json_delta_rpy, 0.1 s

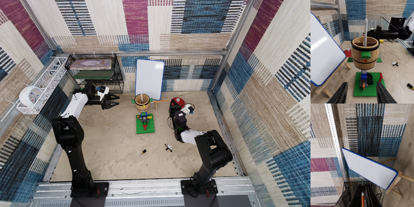R 458 -186 212, 100 7 1, 1 1 -100, 4. L 446 167 250, 8 -99 -15, -100 -8 -2, 45. Camera -107 -65 902, 62 -1 -78, -2 -100 -1

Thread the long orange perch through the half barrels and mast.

{"right": {"position": {"x": -0.1, "y": 0.4, "z": -0.8}, "grip": 0.00}, "left": {"grip": 0.50}}
